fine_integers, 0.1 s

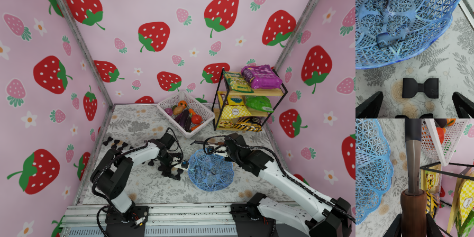R 272 -192 178, 72 5 -69, 69 -7 72, 30. L 199 54 49, -19 -53 -83, -92 39 -3, 91. Camera -123 58 885, 63 -1 -77, -2 -100 0
27238,-19207,17768,18161,17185,8239,2971,19940,5383,4945,14362,-21946,4799,9120

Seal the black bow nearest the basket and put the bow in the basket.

27227,-19179,17769,18164,17184,8230,1160,19745,5416,2172,14387,-21835,4560,9120
